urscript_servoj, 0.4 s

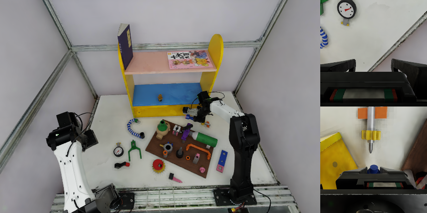R joints 13 121 94 -46 -8 -60, 457 -182 60, 26 20 -94, -93 31 -19, 25. L joints 26 66 77 -78 1 -5, 208 402 243, 37 16 -92, -50 87 -5, 55. Camera -118 62 877, 65 -1 -76, -3 -100 -2
servoj([0.2187, 2.1114, 1.6476, -0.8064, -0.1464, -1.0495]) # right
rq_move(185) # right
servoj([0.4549, 1.1458, 1.3353, -1.3619, 0.0154, -0.0786]) # left
rq_move(104) # left

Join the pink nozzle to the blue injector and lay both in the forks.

servoj([0.3169, 1.6743, 1.3411, -0.6058, -0.2402, -1.4334]) # right
rq_move(217) # right
servoj([0.0923, 1.3384, 1.5319, -1.5833, 0.3736, -0.8190]) # left
rq_move(105) # left
